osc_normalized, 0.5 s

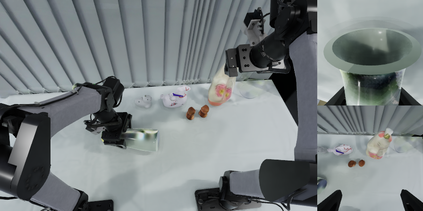R 279 -275 304, 48 -1 -88, 0 -100 1, 92. L 228 87 44, -9 -26 -96, 96 -28 -2, 69. Camera -90 -1 688, 57 -6 -82, -10 -99 0

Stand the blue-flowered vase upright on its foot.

[0.000, 0.000, 0.000, 0.000, 0.000, 0.000, -1.00, 0.007, 0.002, 0.199, -0.001, -0.001, 0.000, 0.40]
